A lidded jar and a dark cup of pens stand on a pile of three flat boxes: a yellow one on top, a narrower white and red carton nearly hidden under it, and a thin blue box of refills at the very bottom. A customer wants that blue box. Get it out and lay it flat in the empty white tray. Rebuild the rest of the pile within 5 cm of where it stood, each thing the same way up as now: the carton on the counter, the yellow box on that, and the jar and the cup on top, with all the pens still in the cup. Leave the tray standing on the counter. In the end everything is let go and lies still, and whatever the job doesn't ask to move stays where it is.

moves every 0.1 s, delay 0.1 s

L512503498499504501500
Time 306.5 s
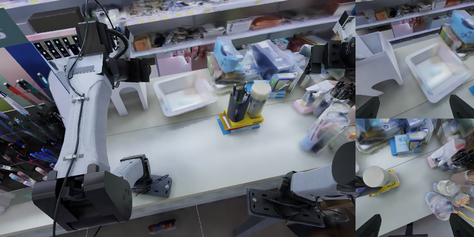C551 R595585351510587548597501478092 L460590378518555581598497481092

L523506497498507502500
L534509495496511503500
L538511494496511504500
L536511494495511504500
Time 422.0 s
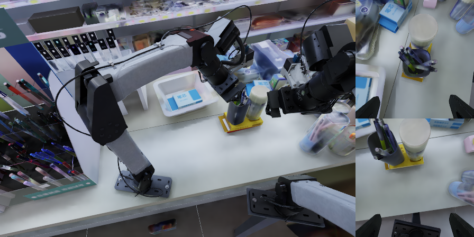C551 R568605336498591541600501502092 L537608362552582525542501409091

L500498497
L500498497
L500498497
L500498497
L500499498
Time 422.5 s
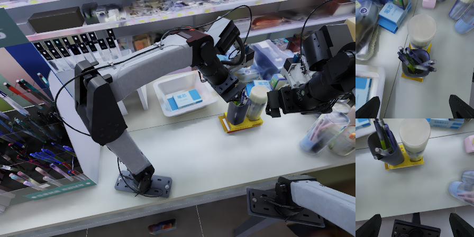C551 R568605336498591541600501502092 L537608362552582524541501409091

hold
L500502499
L500502499
L500502499
L499502499
L499502500
L499502500
L499502499
L500502499
hold
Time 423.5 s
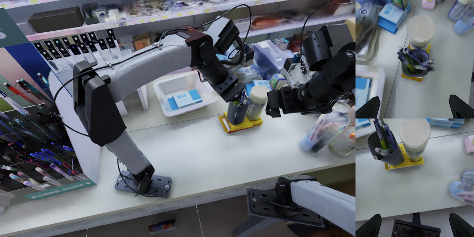C551 R568605336498591541600501502092 L537607362553581524541501409091

hold
hold
hold
hold
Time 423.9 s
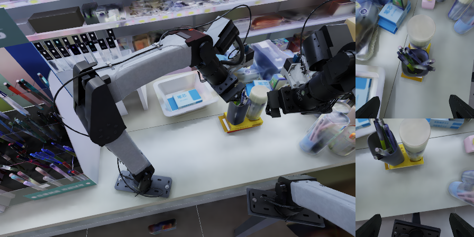C551 R568605336498591541600501502092 L537607362553581524541501409091

hold
hold
hold
hold
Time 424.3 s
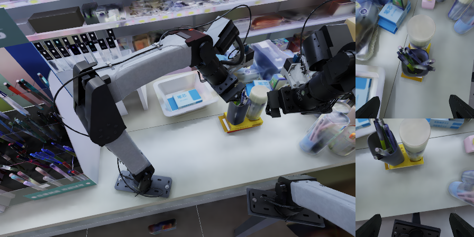C551 R568605336498591541600501502092 L537607362553581524541501409091

hold
hold
hold
hold
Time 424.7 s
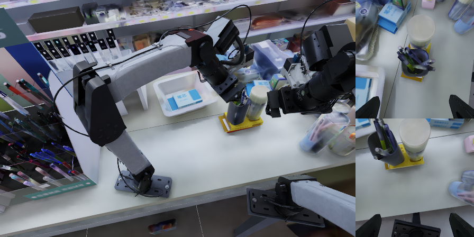C551 R568605336498591541600501502092 L537607362553581524541501409091

done
